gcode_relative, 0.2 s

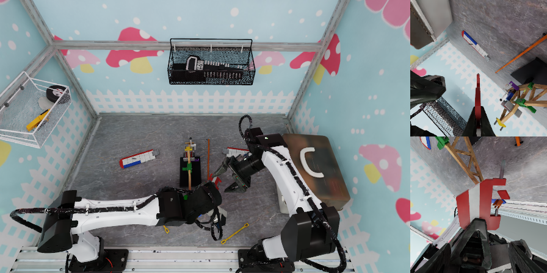R 203 -135 229, -16 73 -66, -50 -64 -59, 69. L 206 -107 199, 72 -41 -55, -11 72 -68, 4. Camera -117 -75 883, 63 -1 -78, 0 -100 1

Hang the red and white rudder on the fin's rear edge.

T1 G91 G1 X10.4 Y-11.5 Z11.7 A0.1 B-0.7 C-1.2 S69.7
T2 G91 G1 X0.0 Y0.0 Z0.0 A0.0 B0.0 C0.0 S0.0
